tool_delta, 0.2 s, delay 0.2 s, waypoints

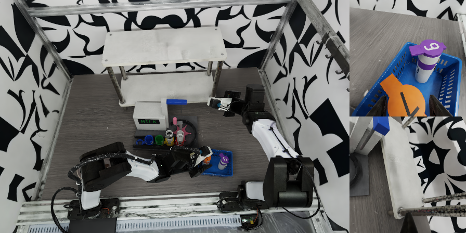R 159 712 528, -63 42 65, 20 -72 66, 0. L 118 863 313, 84 44 32, 35 0 -94, 55. Camera 933, -2 85 53, 100 2 0

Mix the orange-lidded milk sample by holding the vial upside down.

R501501500500499501500 L501499500500500499497
